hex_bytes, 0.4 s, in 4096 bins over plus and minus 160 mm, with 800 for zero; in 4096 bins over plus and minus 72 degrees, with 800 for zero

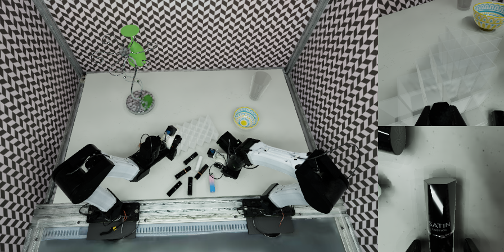R 170 920 315, -11 99 5, 47 1 88, 42. L -47 852 433, 60 38 71, 76 1 -65, 19. Camera 933, 0 86 50, 100 0 0

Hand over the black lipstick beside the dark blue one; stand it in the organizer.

7F47FD7FE8017FA800E338247E57E98148167E6A57
